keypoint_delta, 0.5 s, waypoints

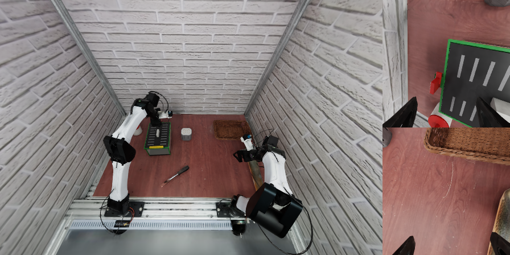R 323 672 332, -27 83 49, 95 14 29, 94. L -224 634 570, 8 92 39, 19 37 -91, 77. Camera 810, 1 78 62, 100 -1 0

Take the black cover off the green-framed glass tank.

R540488458555530519558505458 L464485468545488454557517474
